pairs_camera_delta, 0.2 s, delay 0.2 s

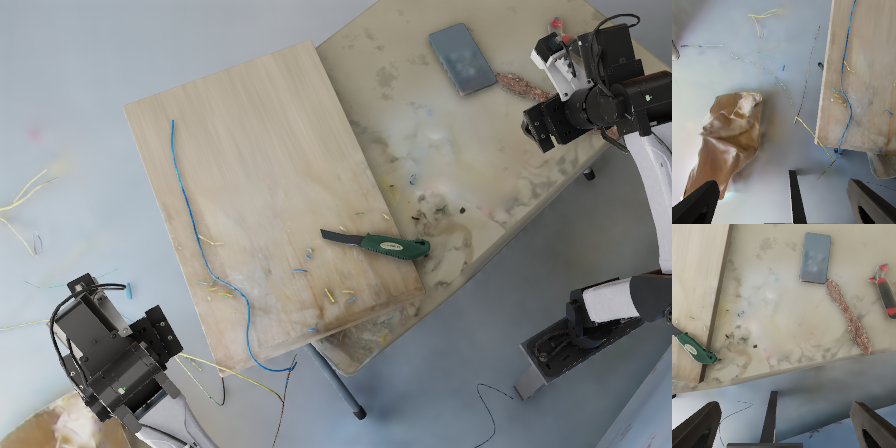R 329 -167 1264, -23 -5 97, 86 -48 18, 92. L -288 165 1127, -25 -4 97, 86 -48 20, 92. Camera 1415, 0 -39 -92

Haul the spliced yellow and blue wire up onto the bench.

R: position x=-26 y=+32 z=+8 rotation rx=+0.3 ry=-1.5 rz=-1.6 grip=-5
